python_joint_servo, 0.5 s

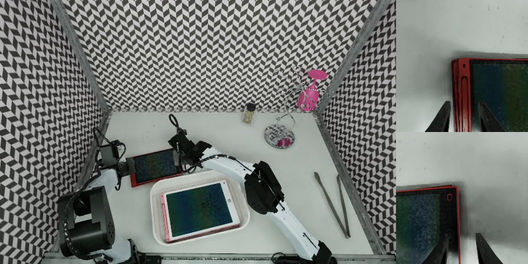R joints 51 146 129 -39 14 35, 423 150 42, 52 26 -82, 24 -96 -15, 33. L joints 15 88 44 -9 7 -5, 367 375 57, 60 1 -80, 25 -95 18, 31. Camera -120 75 882, 63 0 -77, 1 -100 0
right.servo_j([0.888, 2.556, 2.247, -0.681, 0.246, 0.606])
right.gripper.move(0.033)
left.servo_j([0.259, 1.537, 0.770, -0.154, 0.129, -0.090])
left.gripper.move(0.031)

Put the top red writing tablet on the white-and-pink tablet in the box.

right.servo_j([0.892, 2.591, 2.234, -0.641, 0.248, 0.597])
right.gripper.move(0.032)
left.servo_j([0.264, 1.578, 0.722, -0.103, 0.085, -0.080])
left.gripper.move(0.030)
